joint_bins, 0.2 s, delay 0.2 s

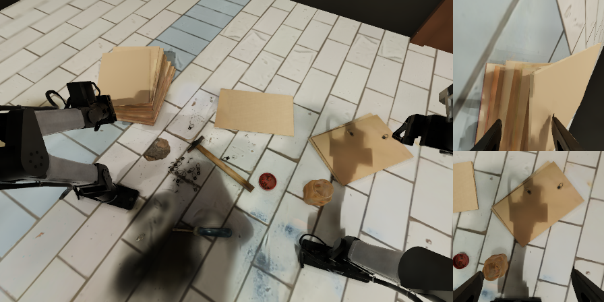R joints -14 78 100 -86 -6 -12, 272 -427 307, 46 0 -89, 0 -100 0, 92. L joints 24 74 26 6 -1 -91, 303 519 63, 66 32 -68, 61 30 74, 51. Camera -95 -56 721, 45 11 -88, 27 -96 2

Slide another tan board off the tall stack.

128 128 128 128 128 128 255 130 131 130 129 131 130 140
